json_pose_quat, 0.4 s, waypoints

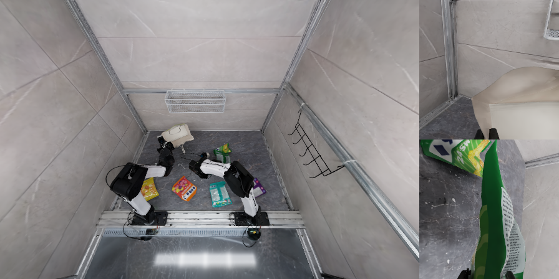R 317 -119 123, 64 -60 -48, 13 -53 84, 25. L 445 273 228, 90 43 7, 43 -90 6, 3. Camera -118 -56 906, 64 0 -77, 0 -100 0
{"right": {"position": [0.317, -0.119, 0.123], "rotation": [0.431, 0.833, 0.220, 0.269], "gripper": 0.025}, "left": {"position": [0.445, 0.273, 0.228], "rotation": [0.142, -0.661, -0.172, -0.716], "gripper": 0.003}}

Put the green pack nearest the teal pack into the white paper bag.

{"right": {"position": [0.318, -0.104, 0.186], "rotation": [0.320, 0.869, 0.130, 0.356], "gripper": 0.000}, "left": {"position": [0.435, 0.214, 0.226], "rotation": [0.076, -0.660, -0.174, -0.727], "gripper": 0.000}}
